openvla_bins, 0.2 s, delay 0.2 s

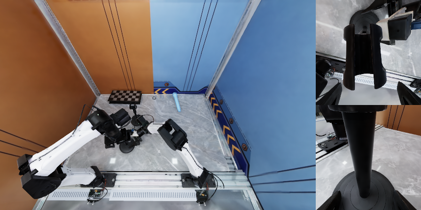R -218 272 765, -79 60 -11, -56 -65 51, 78. L -206 215 591, 5 66 75, 95 -27 17, 85. Camera 796, 0 -64 -77

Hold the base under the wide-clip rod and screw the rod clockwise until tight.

128 129 129 128 128 128 213 126 125 133 128 128 128 233
